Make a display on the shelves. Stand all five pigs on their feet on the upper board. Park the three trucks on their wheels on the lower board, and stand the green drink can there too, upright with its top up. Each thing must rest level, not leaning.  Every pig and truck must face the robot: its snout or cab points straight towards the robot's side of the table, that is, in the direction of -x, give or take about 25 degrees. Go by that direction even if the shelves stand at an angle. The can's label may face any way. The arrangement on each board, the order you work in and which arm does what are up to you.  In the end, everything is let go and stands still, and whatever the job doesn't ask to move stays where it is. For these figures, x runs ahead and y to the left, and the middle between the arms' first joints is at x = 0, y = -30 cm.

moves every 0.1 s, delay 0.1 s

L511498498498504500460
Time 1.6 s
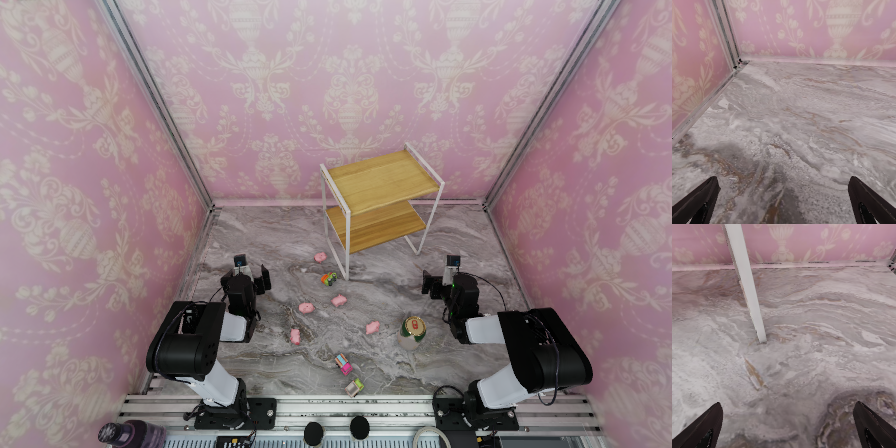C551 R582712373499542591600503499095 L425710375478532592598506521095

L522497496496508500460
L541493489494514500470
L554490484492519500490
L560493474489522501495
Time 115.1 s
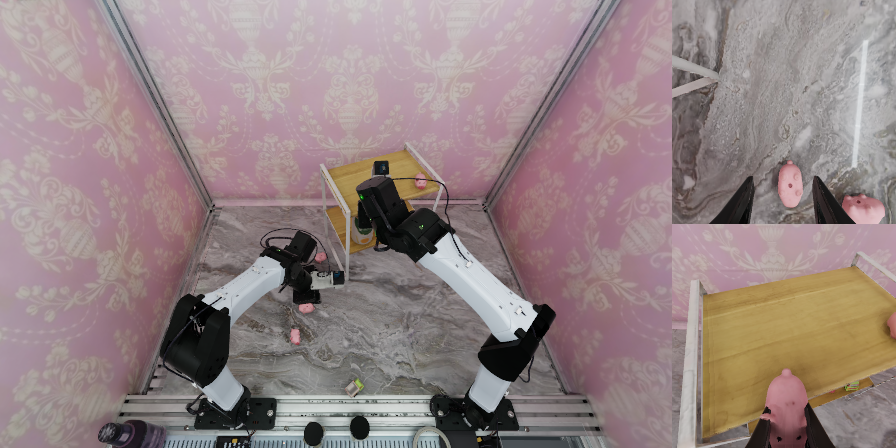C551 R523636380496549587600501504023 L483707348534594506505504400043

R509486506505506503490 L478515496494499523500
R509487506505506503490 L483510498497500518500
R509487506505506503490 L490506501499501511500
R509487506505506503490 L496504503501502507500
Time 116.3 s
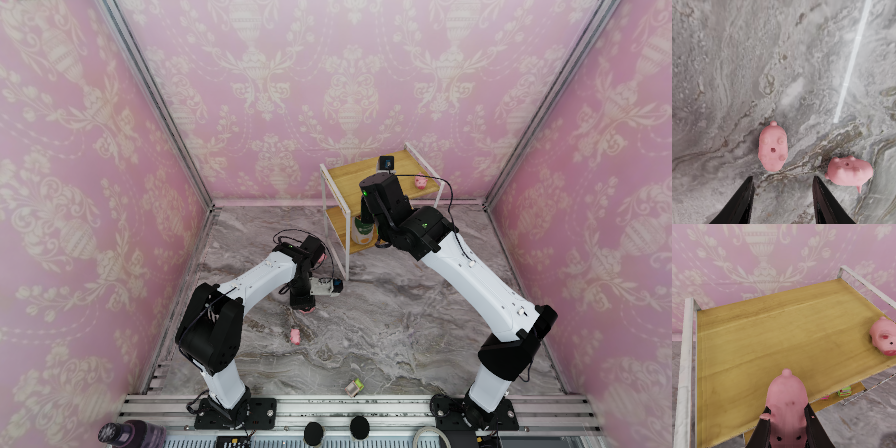C551 R525632381499545589600501500022 L474712345508600498510497401043

L505502506502504500500
L505502506502504500500
L505502506502504500500
L505502506502504500500
L505502507502503500500
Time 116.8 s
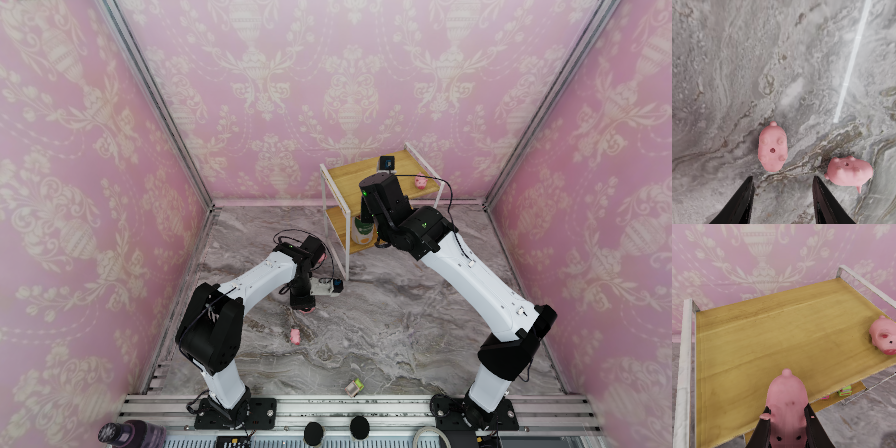C551 R525633382500545589600502499022 L474712345508600498509497400043

L503501506502503500500
L502500505
L502500504
L502500504
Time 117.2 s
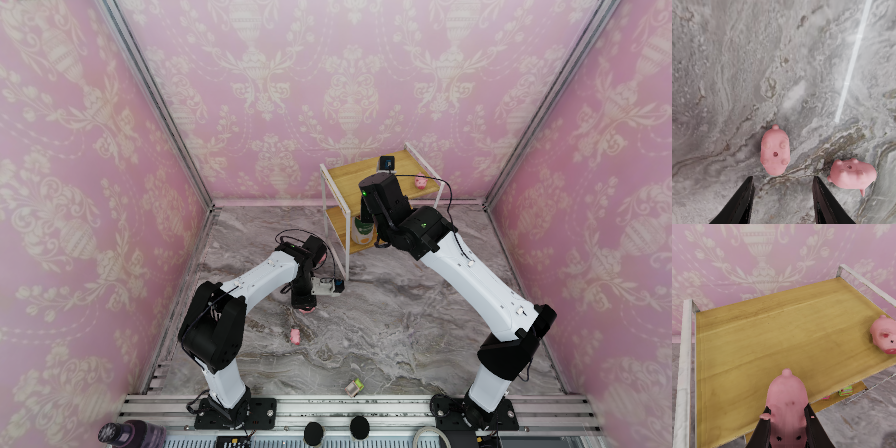C551 R525633382500545589600503499022 L475713345508600498508497400043

L502500504
L502500503
L502500503
L502500503
L501500503
L501500502
R500502512 L502511504501500501500
R500504524499500499490 L503523506501499502500
R500506535 L503533505
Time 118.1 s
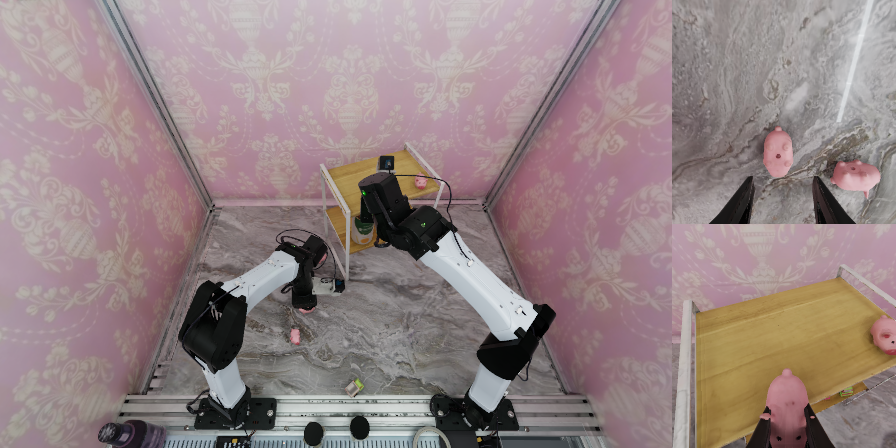C551 R525633383501545589600503498022 L476714346507600499507498400043

R499508538498500499490 L502539502
R498508534497498499490 L501532501
R497506529497497499490 L501523502
R498507520496497498490 L501514503
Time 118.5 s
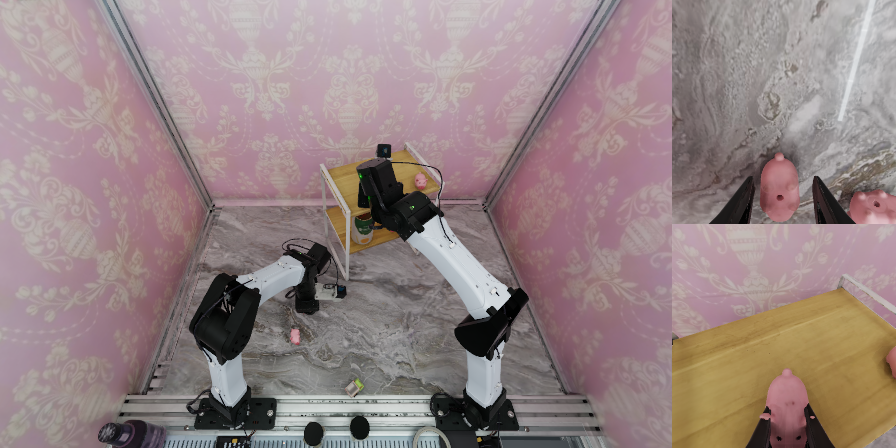C551 R525635396504544590600503494022 L476724347505600498507498400043

R500511514496497497490 L500509501
R499515509495497497490 L499507499
R500517508495497497490 L498506497
R499516508496497498490 L497506496
